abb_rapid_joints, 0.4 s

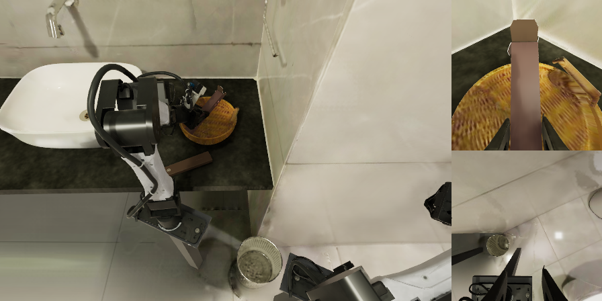R joints -42 59 78 -87 -19 -38, 174 -310 267, 49 0 -87, 0 -100 0, 35. L joints 30 92 34 14 44 32, 363 307 71, 80 -33 -51, -37 -93 2, 32. Camera -146 -15 705, 51 24 -83, 41 -91 0
T_ROB_R: MoveAbsJ [-42.4,59.2,77.9,-86.7,-19.2,-38.1], vmax, fine, tool0;
T_ROB_R: g_MoveTo 35.0;
T_ROB_L: MoveAbsJ [30.0,92.3,34.2,13.6,43.8,32.3], vmax, fine, tool0;
T_ROB_L: g_MoveTo 31.6;

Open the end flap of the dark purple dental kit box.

T_ROB_R: g_MoveTo 34.5;
T_ROB_L: MoveAbsJ [25.2,89.3,42.9,-3.0,34.9,31.7], vmax, fine, tool0;
T_ROB_L: g_MoveTo 20.9;
